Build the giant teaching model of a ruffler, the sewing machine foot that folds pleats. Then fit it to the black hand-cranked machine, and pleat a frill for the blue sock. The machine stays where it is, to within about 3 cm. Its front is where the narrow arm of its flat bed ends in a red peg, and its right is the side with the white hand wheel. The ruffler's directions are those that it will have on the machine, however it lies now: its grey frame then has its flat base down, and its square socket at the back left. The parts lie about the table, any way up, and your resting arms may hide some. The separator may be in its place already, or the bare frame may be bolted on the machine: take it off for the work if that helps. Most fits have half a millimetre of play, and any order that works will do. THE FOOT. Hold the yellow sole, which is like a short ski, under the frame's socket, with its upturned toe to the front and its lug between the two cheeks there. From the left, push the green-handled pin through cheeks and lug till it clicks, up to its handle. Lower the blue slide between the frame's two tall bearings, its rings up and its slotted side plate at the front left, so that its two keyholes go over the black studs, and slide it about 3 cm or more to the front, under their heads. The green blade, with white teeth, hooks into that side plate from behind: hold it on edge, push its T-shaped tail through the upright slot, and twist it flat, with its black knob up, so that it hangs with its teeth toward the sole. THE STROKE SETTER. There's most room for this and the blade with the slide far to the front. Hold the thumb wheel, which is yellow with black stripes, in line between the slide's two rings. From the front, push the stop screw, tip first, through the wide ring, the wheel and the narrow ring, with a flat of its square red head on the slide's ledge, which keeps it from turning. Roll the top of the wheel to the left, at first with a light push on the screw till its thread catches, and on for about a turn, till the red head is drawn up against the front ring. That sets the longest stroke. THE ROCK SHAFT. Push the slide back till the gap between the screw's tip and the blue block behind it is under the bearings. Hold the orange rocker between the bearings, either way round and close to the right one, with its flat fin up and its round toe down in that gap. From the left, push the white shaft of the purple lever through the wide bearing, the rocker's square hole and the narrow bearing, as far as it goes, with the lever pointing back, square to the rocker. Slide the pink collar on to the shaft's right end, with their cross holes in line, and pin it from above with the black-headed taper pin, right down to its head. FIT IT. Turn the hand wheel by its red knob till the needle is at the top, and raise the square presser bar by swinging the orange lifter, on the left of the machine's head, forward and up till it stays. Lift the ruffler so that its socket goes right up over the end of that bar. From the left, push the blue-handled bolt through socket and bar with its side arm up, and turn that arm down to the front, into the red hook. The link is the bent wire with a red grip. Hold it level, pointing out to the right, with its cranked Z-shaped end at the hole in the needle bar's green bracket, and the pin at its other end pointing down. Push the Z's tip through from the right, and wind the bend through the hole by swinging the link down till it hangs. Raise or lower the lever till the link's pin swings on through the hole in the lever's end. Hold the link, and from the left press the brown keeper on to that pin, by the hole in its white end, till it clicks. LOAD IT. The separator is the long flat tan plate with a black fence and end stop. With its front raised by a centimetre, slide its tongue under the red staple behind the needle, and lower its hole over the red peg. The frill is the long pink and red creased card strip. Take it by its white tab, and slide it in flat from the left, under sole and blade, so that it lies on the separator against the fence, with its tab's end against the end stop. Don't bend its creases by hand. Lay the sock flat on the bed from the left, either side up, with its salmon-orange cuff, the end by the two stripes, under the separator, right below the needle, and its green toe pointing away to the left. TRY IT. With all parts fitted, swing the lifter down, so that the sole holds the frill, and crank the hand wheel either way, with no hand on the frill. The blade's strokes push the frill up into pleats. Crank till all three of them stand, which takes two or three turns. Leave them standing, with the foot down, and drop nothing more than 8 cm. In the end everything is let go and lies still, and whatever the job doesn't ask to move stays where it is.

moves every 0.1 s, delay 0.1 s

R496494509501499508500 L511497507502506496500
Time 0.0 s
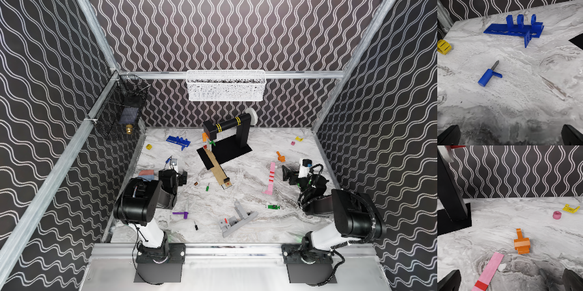C550 R593696377485521597599509513094 L439712380486545588598518506094

R492488518502497516500 L522494514503513492500
R489481530503496520500 L528489523505516490500
R487474538505494522500 L530482530507517489500
R487473537505494520500 L526478532509515490500
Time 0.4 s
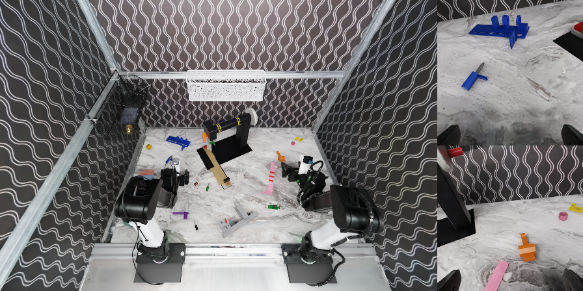C550 R592695381483520596597518513094 L443713381495546589599514499094

R486474537505493521500 L525477530509516489500
R485475537505493521500 L526477529509517489500
R485477534504493519500 L524477527509516490500
R485476534505492520460 L526473527510517490460
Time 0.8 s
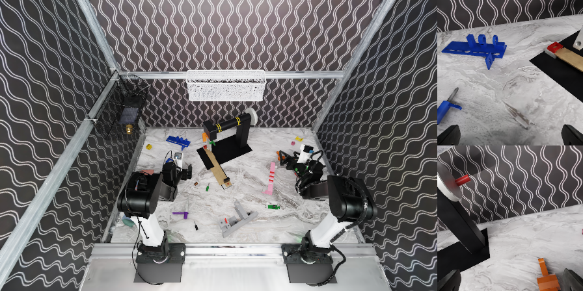C550 R589689394476513596592535518094 L450710389512542590599505485094

R484473536505492521460 L527472526511518490460
R485477531504492519469 L523474523510516491460
R483476532504491519490 L523472522511517491474
R482475533504490521494 L524471521511519491483
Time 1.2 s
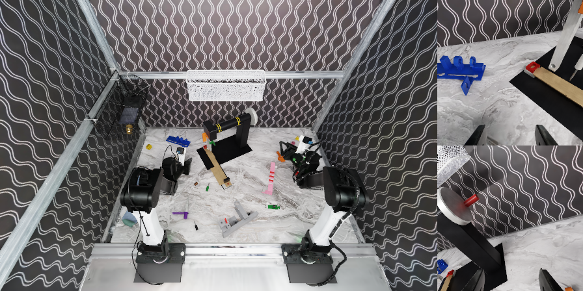C550 R585683406468505595581553525048 L457706397530535589595497469039

R484479529504491518500 L521473518510516492500
R482479529503490519500 L522471517511518492500
R480479530503488520500 L523471515511520492500
R483481525503490516500 L518474513510517494500
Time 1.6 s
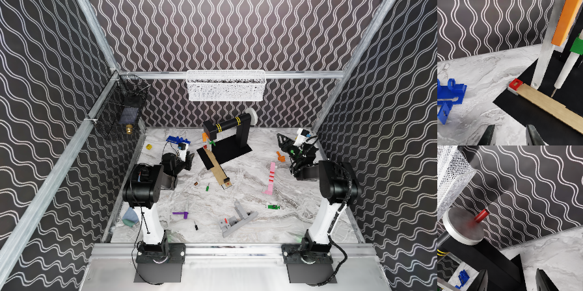C550 R581679416461498592568566530045 L463701401546527585589492455029

R481482525502489518500 L518473511510518494500
R479483526501487520500 L520473509511521494500
R476481532501485522500 L521472509512524493500
R474483532500483523500 L520473507512526494500
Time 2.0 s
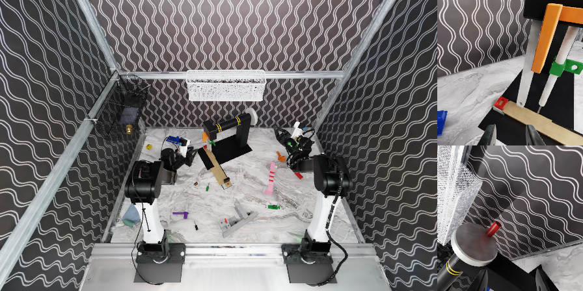C550 R577676426454490588552577536045 L468696405560518578580491440029

R472486528499482523500 L518474502512527495500
R472488525498481523500 L518475499512528495500
R472491522497480522500 L515478496512528496500
R471492519496480521500 L513482493511528497500
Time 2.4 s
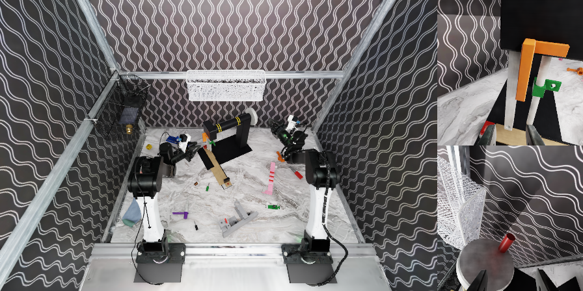C550 R569674437444480580527587541045 L472691408578507563563493423029

R472494515495479520500 L507486496509520499500
R473496511495480518500 L502489500507513500500
R479497506495484514500 L499492503505507500500
R482499503495486512500 L498495503504504500500
